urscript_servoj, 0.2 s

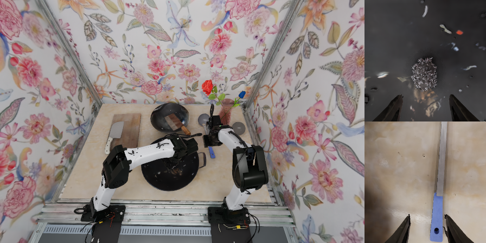R joints 9 99 66 -39 -3 0, 371 -237 67, 31 10 -95, 18 -98 -5, 50. L joints -60 122 103 -74 -16 -101, 242 -18 81, 22 19 -96, 65 -76 0, 62. Camera -124 -72 875, 64 0 -77, 1 -100 1
servoj([0.1583, 1.7244, 1.1581, -0.6797, -0.0569, -0.0066]) # right
rq_move(117) # right
servoj([-1.0477, 2.1298, 1.8054, -1.2926, -0.2823, -1.7544]) # left
rq_move(87) # left

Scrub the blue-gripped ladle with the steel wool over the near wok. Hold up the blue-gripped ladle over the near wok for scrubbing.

servoj([0.1453, 1.7047, 1.1259, -0.6411, -0.0123, 0.0011]) # right
rq_move(118) # right
rq_move(86) # left
